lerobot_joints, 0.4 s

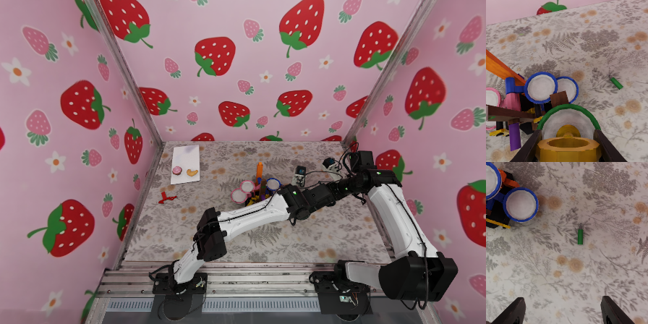R joints -2 73 72 -64 -14 -27, 290 -279 205, 40 22 -89, 46 -89 -1, 70. L joints -70 123 123 -64 -42 -47, 273 -122 219, 74 -8 -67, -19 -98 -8, 50. Camera -118 62 886, 63 0 -78, -1 -100 -1
{"right_j1.pos": -2.0, "right_j2.pos": 73.3, "right_j3.pos": 71.7, "right_j4.pos": -64.4, "right_j5.pos": -13.8, "right_j6.pos": -27.0, "right_grip.pos": 73, "left_j1.pos": -70.0, "left_j2.pos": 123.3, "left_j3.pos": 123.4, "left_j4.pos": -64.3, "left_j5.pos": -41.6, "left_j6.pos": -47.5, "left_grip.pos": 52}

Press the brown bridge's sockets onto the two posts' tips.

{"right_j1.pos": -2.0, "right_j2.pos": 73.3, "right_j3.pos": 71.7, "right_j4.pos": -64.4, "right_j5.pos": -13.8, "right_j6.pos": -27.0, "right_grip.pos": 73, "left_j1.pos": -62.1, "left_j2.pos": 118.1, "left_j3.pos": 138.0, "left_j4.pos": -75.2, "left_j5.pos": -34.8, "left_j6.pos": -49.8, "left_grip.pos": 7}
